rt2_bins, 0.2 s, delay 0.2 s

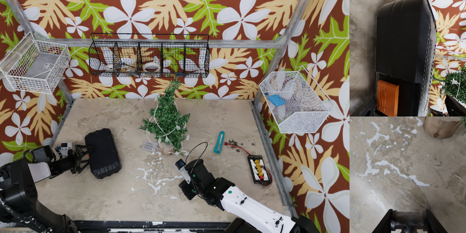R 204 -122 70, 42 40 -82, 66 -75 -2, 45. L 339 321 59, 65 -63 -44, 25 -37 90, 91. Camera -104 -75 877, 64 0 -77, 0 -100 0

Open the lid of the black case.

0 126 140 128 128 128 128 147 132 119 144 144 138 129 0
